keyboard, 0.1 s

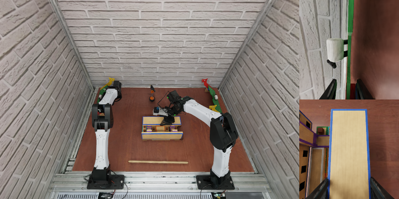R 83 787 463, -56 83 -2, -1 2 100, 63. L -360 820 643, -77 62 15, 63 78 1, 30. Camera 903, 0 78 63, 100 0 0

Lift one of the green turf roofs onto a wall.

R> f1 x41
